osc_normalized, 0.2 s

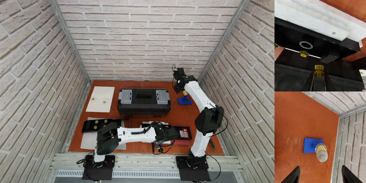R 473 -291 222, 49 -40 -77, 17 -83 54, 67. L 173 -52 116, 56 1 -83, -28 94 -18, 15. Camera -118 60 895, 63 0 -78, 1 -100 1

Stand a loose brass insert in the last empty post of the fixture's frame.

[0.000, 0.000, 0.000, 0.000, 0.000, 0.000, -0.42, -0.017, -0.088, -0.023, 0.096, -0.008, -0.097, 0.83]
